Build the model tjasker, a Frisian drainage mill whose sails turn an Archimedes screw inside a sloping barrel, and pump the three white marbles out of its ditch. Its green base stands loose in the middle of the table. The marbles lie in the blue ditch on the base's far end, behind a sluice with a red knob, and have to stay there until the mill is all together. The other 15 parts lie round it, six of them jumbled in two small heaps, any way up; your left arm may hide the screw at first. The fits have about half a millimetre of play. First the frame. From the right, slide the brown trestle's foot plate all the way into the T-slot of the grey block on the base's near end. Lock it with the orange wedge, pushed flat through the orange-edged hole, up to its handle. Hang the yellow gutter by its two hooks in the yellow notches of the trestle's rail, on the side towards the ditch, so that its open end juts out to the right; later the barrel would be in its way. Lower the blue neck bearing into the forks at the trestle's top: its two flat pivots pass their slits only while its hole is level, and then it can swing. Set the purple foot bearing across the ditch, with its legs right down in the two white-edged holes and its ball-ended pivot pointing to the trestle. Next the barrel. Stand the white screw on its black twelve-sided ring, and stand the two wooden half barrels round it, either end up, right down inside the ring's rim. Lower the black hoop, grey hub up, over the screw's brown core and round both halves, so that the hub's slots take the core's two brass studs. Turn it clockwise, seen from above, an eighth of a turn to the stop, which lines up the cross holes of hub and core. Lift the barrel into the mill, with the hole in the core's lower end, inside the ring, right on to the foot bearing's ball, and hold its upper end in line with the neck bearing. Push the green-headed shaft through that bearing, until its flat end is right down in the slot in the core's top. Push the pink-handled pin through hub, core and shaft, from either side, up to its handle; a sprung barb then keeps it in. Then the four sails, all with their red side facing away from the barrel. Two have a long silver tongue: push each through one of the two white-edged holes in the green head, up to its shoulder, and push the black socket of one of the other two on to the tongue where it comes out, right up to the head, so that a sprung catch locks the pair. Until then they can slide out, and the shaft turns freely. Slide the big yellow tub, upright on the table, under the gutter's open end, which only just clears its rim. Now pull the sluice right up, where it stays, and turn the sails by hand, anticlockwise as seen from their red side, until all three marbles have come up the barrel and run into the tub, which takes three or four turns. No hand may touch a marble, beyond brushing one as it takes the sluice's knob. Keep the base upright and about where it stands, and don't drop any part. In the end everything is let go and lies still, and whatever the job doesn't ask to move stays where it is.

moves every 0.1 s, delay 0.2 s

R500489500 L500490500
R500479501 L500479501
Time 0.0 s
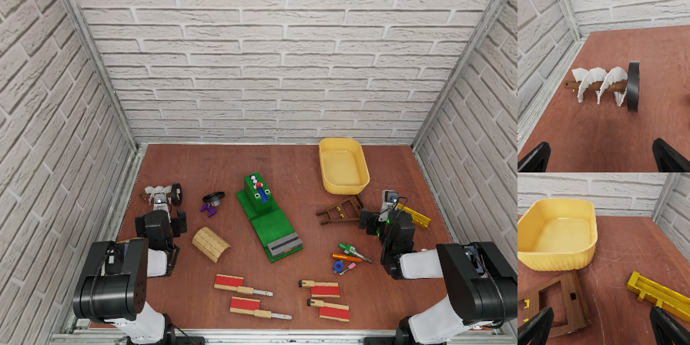C551 R599705379516540590599490487094 L425710375471544585596517524093

R502460501 L499461501
R504444503501501500500 L497447503501500500500
R512445499495501499500 L492446499496500499500
R519456493488502499500 L488455492489500498500
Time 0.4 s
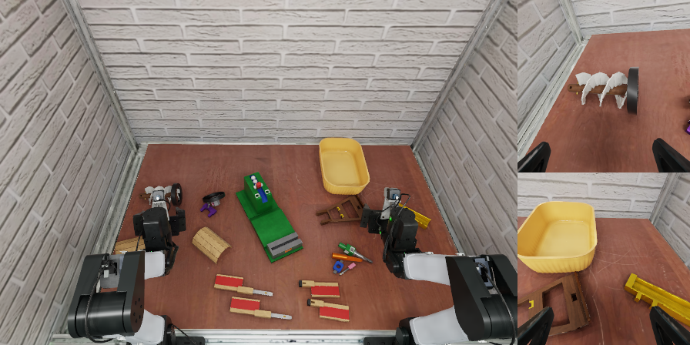C551 R599698379516540590599490487094 L425703375471543586596517524093

R525473481480502499500 L484469480482500496500
R526484471475501500500 L486477471478502494500
R523486458473500502500 L490481460476503492500
R519484450473499504500 L495480452476503490500
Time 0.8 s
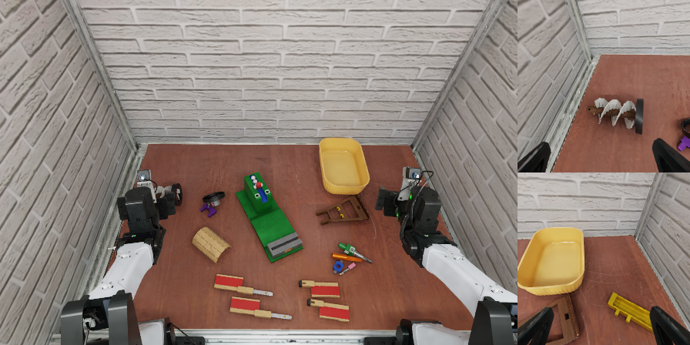C551 R607679379520542588598489483094 L420683375470545584595516525093

R510485447476498505500 L502482450479503490500
R503488447478497506500 L507485450481504490500
R499492447480497507500 L510488451483504490500
R497497460485497506500 L510494464487503492500
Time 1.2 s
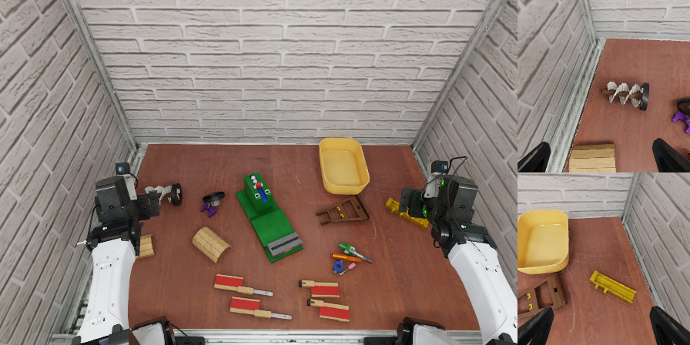C551 R615669367522559577597488481094 L416672363474560575596513524093

R494494461488498505500 L512491465490503492500
R491490459489498506500 L514488463491502492500
R492483457490499506500 L513481461492501492500
R494482464493499504500 L512481468495502494500
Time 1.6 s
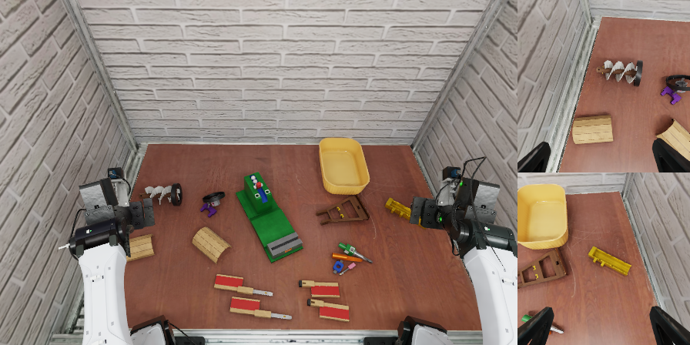C551 R616667356519571567598491483094 L418669352480571568597508521093

R491488468494498504500 L512486471495502494500
R490494471494498504500 L512492474495502494500
R491493473495498504500 L512491477496502495500
R492490477497498504500 L511489480497502496500
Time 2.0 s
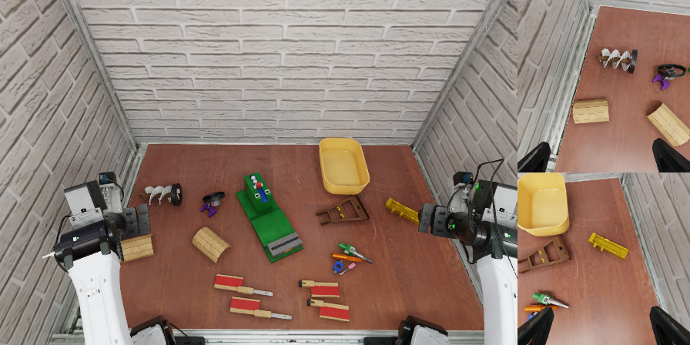C551 R615663346517576562598493482094 L420664343483575564598503521093

R493490481498498503500 L510489483498501497500
R492491485498498502500 L508490486
R492492487499498502500 L507492488
R493491488 L506491489500501498500
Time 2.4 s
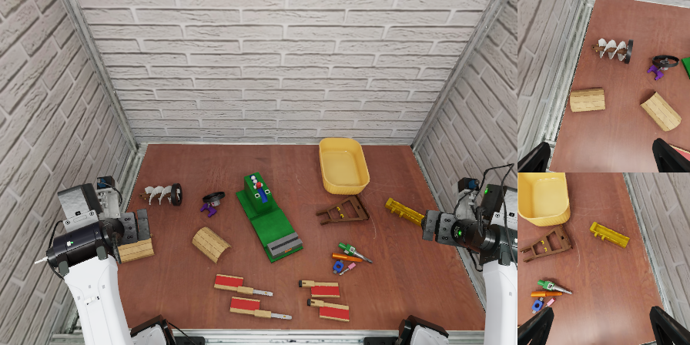C551 R614662340515580559598495481094 L422662338487578561598501521093

R493491488500499502500 L506490490
R494490488 L506489490501501498500
R495491491 L506490493
R496492494 L504492495
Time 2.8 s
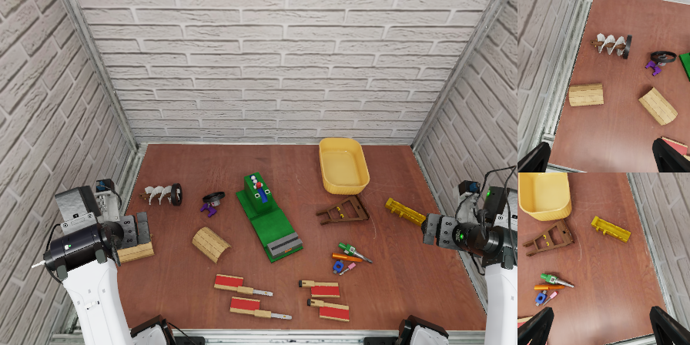C551 R613661337514581557598496482094 L423662335488579560598499521093

R496493496 L503493497
R496493497 L502493498
R497493498 L502493498
R497492498 L502493498
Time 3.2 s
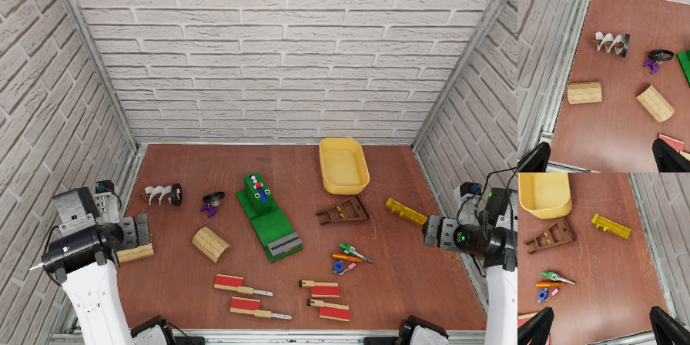C551 R613661336513582556598497481094 L424661334489580560598498521093

R497493498 L502494499
R498496499 L502496499
L501498500
hold
